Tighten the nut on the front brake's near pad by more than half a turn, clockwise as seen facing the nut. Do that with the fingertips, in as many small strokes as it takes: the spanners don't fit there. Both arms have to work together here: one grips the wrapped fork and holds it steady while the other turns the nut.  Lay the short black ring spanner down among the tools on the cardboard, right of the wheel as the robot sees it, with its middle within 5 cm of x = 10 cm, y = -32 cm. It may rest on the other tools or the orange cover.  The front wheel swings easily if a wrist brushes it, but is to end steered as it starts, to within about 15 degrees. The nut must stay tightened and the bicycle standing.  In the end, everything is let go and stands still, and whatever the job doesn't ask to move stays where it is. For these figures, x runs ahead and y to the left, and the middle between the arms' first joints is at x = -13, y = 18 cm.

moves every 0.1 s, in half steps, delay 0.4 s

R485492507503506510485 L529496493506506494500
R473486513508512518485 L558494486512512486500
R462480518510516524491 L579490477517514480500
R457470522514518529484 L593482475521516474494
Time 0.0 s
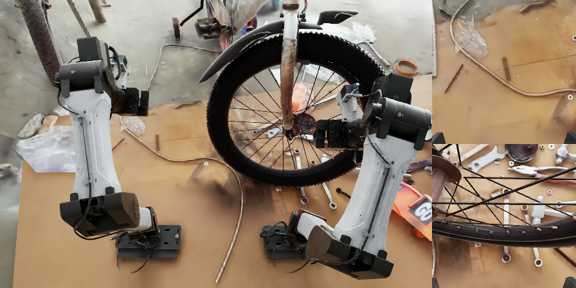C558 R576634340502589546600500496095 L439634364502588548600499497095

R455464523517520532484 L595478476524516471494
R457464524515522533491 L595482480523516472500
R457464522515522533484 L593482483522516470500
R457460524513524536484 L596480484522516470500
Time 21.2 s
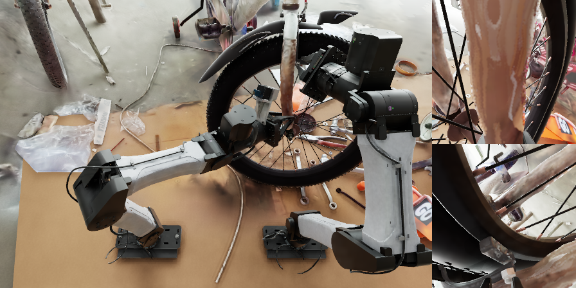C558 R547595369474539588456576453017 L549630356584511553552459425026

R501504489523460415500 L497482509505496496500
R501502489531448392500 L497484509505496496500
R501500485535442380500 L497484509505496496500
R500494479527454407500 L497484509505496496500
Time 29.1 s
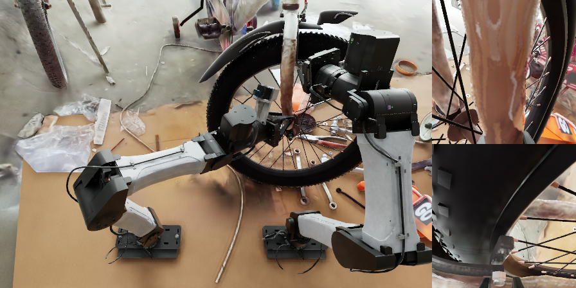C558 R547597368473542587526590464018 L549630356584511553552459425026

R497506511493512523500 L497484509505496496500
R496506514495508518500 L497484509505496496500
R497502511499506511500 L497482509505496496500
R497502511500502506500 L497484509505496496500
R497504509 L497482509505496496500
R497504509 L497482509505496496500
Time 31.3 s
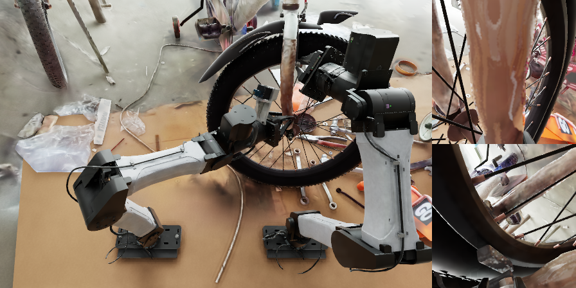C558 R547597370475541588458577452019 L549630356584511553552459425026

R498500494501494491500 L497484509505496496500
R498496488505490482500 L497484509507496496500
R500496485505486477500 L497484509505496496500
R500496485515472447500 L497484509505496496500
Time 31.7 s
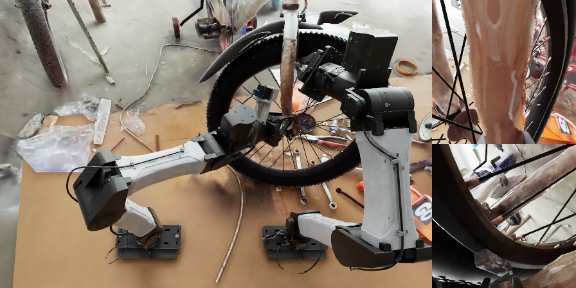C558 R547597370475542587456575452018 L549630356584511553552459425026

R500496485523460419500 L497484509505496496500
R498496486530448396500 L497484509505496496500
R500496487533444385500 L497484509505496496500
R505494488527460412500 L497484509505496496500
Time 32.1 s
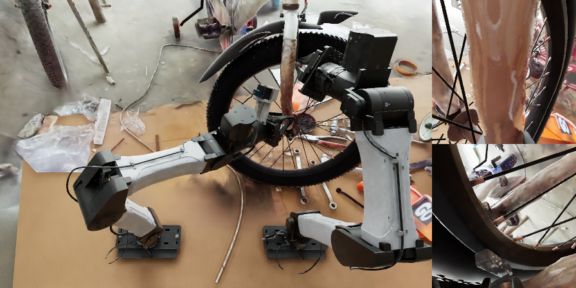C558 R547597370475542587464580452018 L549630356584511553552459425026

R505494488517474442500 L497484509507496496500
R503496489511486467500 L497482509507496496500
R505496488506492479500 L497484509505496496500
R505496488504496486500 L497484509505496496500
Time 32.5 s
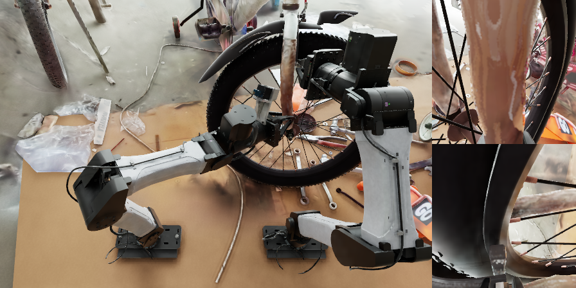C558 R547597370474542587508591459018 L549630356584511553552459425026

R505496488503498489500 L497484509505496496500
R505496488502498493500 L497484509507496496500
R503494489 L497482509507496496500
R503492491 L497484509505496496500
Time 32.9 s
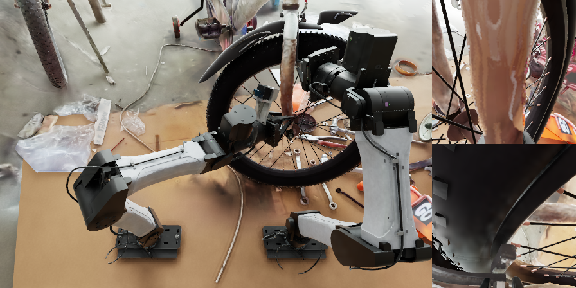C558 R547597370473542587526590464018 L549630356584511553552459425026

R501492491 L497484509505496496500
R503494495 L497484509505496496500
R502494499 L497482509507496496500
R501496504 L497484509507496496500
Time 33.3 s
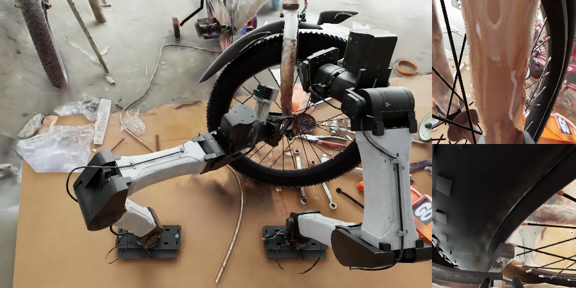C558 R547598369474543586530589465018 L549630356584511553552459425026

R499498504 L497484509505496496500
R499500504 L497484509505496496500
R499500504 L497484509505496496500
R499500504 L497484509505496496500
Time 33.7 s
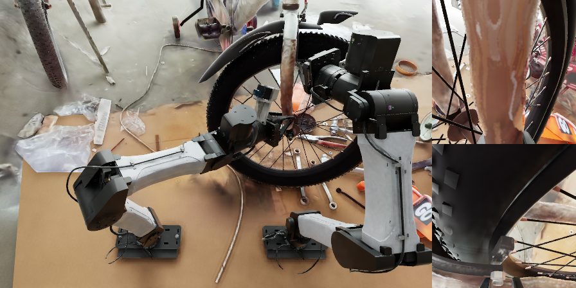C558 R547597368473542587530589466018 L549630356584511553552459425026

L497484509505496496500
R501500504 L497484509507496496500
R501500504 L497484509505496496500
L497484509505496496500
L497484509505496496500
L497484509507496496500
L497484509505496496500
L497484509505496496500
L497484509505496496500
L497482509507496496500
R497504505495506512500 L497484509505496496500
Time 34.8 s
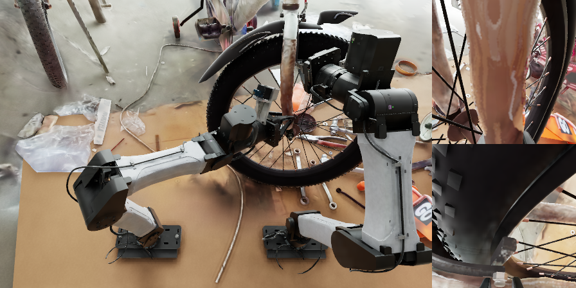C558 R547597368473542587530589466018 L549630356584511553552459425026

R496506508491512526500 L497482509507496496500
R497508511488518535500 L497484509507496496500
R497508511486522542500 L497484509505496496500
R499510509489516531500 L497484509505496496500
R497510505492510519500 L497484509507496496500
R499508503495506510500 L497482509507496496500
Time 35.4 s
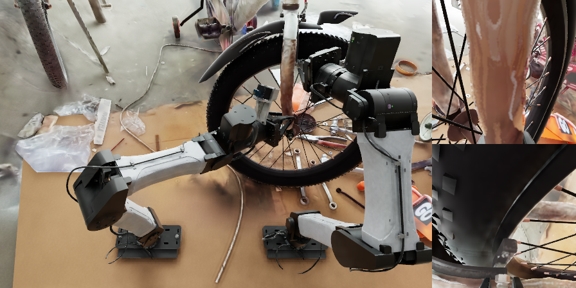C558 R547596369473541587520591463018 L549630356584511553552459425026

R499508503495502504500 L497484509505496496500
R499508503 L497484509505496496500
R498508501494506513500 L497484509507496496500
R497506499491512524500 L497484509507496496500
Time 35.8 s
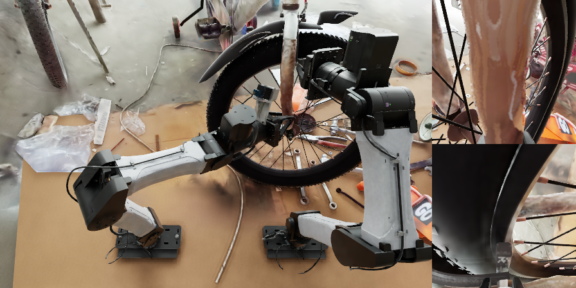C558 R547597370473541587506591459018 L549630356584511553552459425026

R499506498492510521500 L497484509507496496500
R500506500494506513500 L497484509505496496500
R500506500496504508483 L497484509505496496500
R500506500497504505483 L497484509505496496500
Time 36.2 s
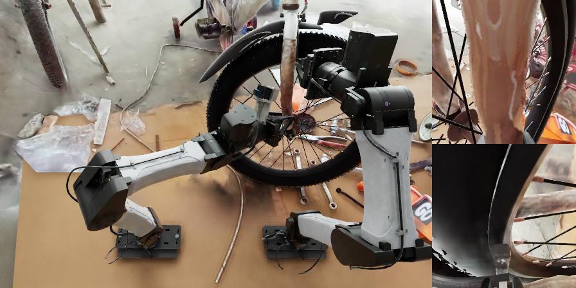C558 R547597370473542587502590457018 L549630356584511553552459425026

R499502503486522542490 L497484509507496496500
R499502503475540581490 L497482509507496496500
R499502503477536574489 L497482509507496496500
R499502503483526554490 L497484509505496496500
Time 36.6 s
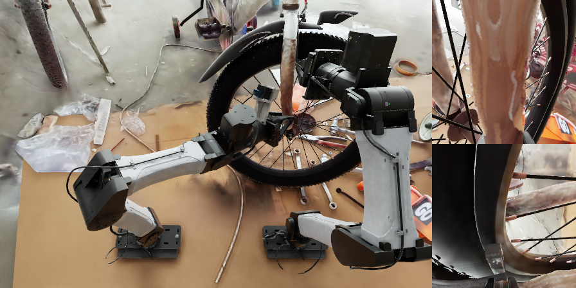C558 R547597370473542587494589455012 L549630356584511553552459425026

R499500503491516532514 L497484509505496496500
R501500502494510521507 L497484509507496496500
R499500503496508514505 L497484509507496496500
R496506499494502508500 L497484509507496496500
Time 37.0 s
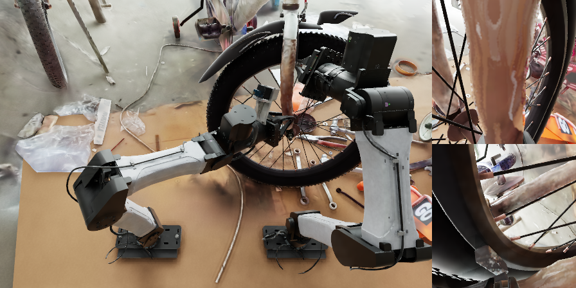C558 R547597370474542587465580451011 L549630356584511553552459425026

R496504499 L497484509505496496500
R496504499 L497484509505496496500
R496504499 L497482509507496496500
R498500494501494491500 L497484509507496496500
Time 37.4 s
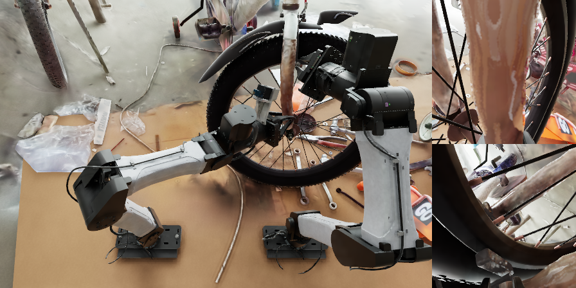C558 R547597370475541588457576452018 L549630356584511553552459425026

R498498488505490482500 L497484509507496496500
R500496485505488477500 L497484509505496496500
R500496485516472445500 L497484509505496496500
R500498485523458415500 L497484509505496496500
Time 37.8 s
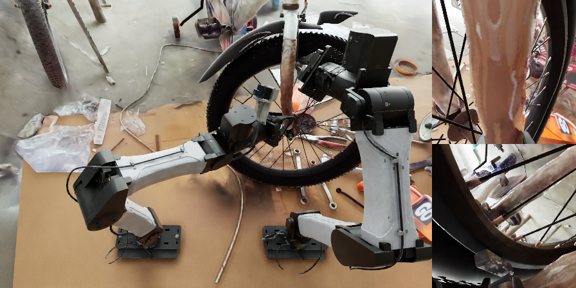C558 R547597371475542587456575452018 L549630356584511553552459425026

R500498487531448392500 L497484509507496496500
R502496487535442380500 L497484509507496496500
R505494488529456407500 L497484509505496496500
R505492490522472436500 L497484509505496496500
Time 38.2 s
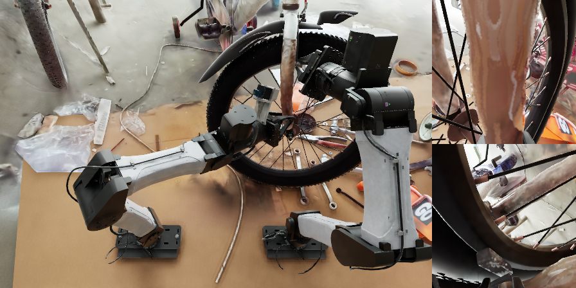C558 R547597370474542587472583452018 L549630356584511553552459425026

R506492492513486460500 L497484509505496496500
R506492492509492474500 L497484509507496496500
R505492490508494481500 L497484509507496496500
R505492490507496483500 L497484509507496496500
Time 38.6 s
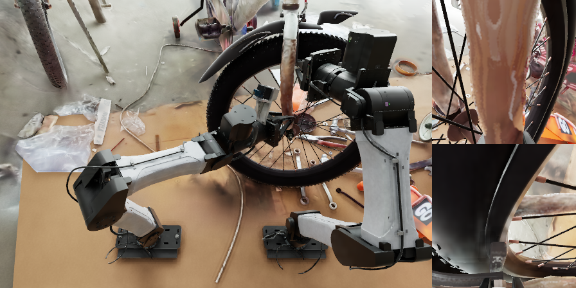C558 R547598370473543586518590461018 L549630356584511553552459425026

R505492490506496487500 L497484509505496496500
R503492491503498491500 L497484509505496496500
R504492492503500495500 L497484509507496496500
R503494495 L497482509507496496500
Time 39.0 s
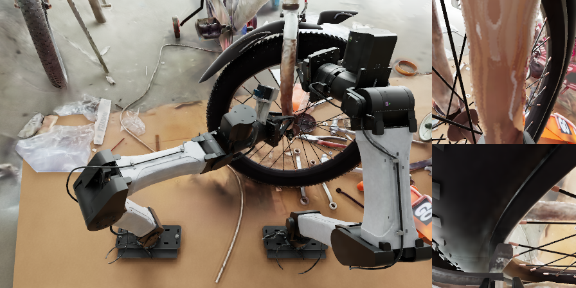C558 R547598370473543586525590463018 L549630356584511553552459425026

L497484509505496496500
L497484509505496496500
R503502503 L497484509507496496500
R501502504 L497484509505496496500
